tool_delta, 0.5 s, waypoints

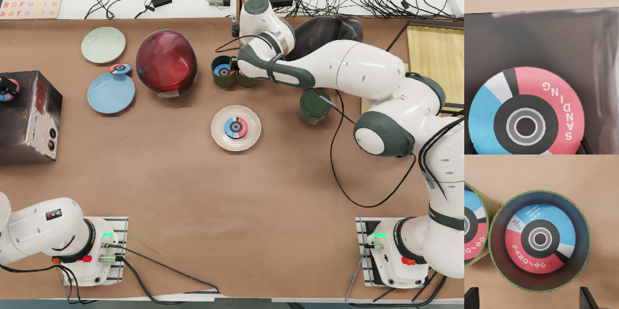R 52 928 657, 0 99 10, 99 -1 13, 89. L -820 855 512, 0 100 1, 100 0 4, 88. Camera 1038, -2 95 32, 100 2 0

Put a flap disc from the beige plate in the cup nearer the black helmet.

R419476498501496505500 L498562455501500500483
